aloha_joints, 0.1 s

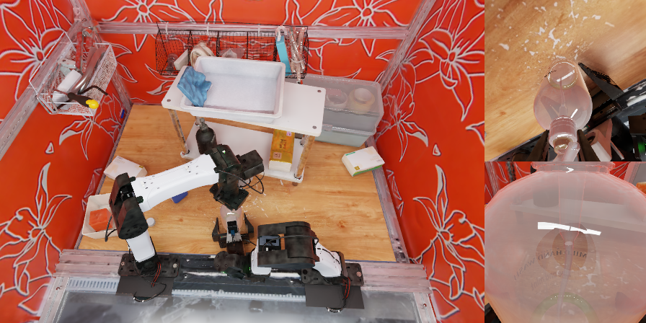R joints 91 123 38 60 79 25, 159 36 46, 98 19 -8, 19 -98 2, 94. L joints -59 100 93 -83 0 -25, 165 36 160, -2 -1 -100, -56 -83 1, 25. Camera -173 -21 932, 55 3 -84, 5 -100 0
[-1.030, 1.750, 1.625, -1.452, 0.007, -0.430, 0.27, 1.583, 2.155, 0.658, 1.039, 1.378, 0.434, 1.00]

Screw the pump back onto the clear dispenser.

[-1.036, 1.755, 1.649, -1.470, 0.000, -0.066, 0.00, 1.582, 2.137, 0.662, 1.041, 1.396, 0.429, 1.00]
